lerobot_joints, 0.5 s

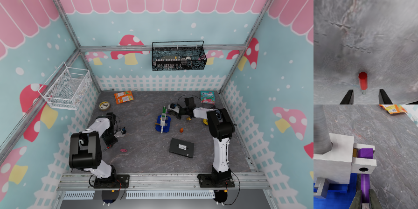R joints 14 124 77 1 -49 -53, 457 -60 52, 24 84 -48, 96 -16 21, 11. L joints 4 90 52 -61 -12 54, 210 357 36, -17 19 -97, -77 -64 1, 33. Camera -125 46 876, 63 -1 -78, -1 -100 0
{"right_j1.pos": 13.9, "right_j2.pos": 124.3, "right_j3.pos": 76.6, "right_j4.pos": 0.8, "right_j5.pos": -49.3, "right_j6.pos": -53.4, "right_grip.pos": 12, "left_j1.pos": 4.3, "left_j2.pos": 90.3, "left_j3.pos": 52.4, "left_j4.pos": -61.2, "left_j5.pos": -11.8, "left_j6.pos": 53.9, "left_grip.pos": 35}

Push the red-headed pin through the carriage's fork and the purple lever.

{"right_j1.pos": 13.9, "right_j2.pos": 124.3, "right_j3.pos": 76.6, "right_j4.pos": 0.8, "right_j5.pos": -49.3, "right_j6.pos": -53.4, "right_grip.pos": 0, "left_j1.pos": 4.9, "left_j2.pos": 92.7, "left_j3.pos": 49.9, "left_j4.pos": -55.6, "left_j5.pos": -12.0, "left_j6.pos": 53.6, "left_grip.pos": 36}
